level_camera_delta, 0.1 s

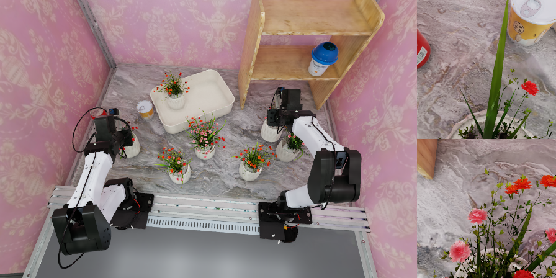R 288 774 544, -3 80 60, 100 0 5, 19. L -337 796 466, -8 73 68, 99 0 12, 18. Camera 902, 1 87 49, 100 -1 0

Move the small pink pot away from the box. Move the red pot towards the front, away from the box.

R500490517512500501481 L500499497499500500482
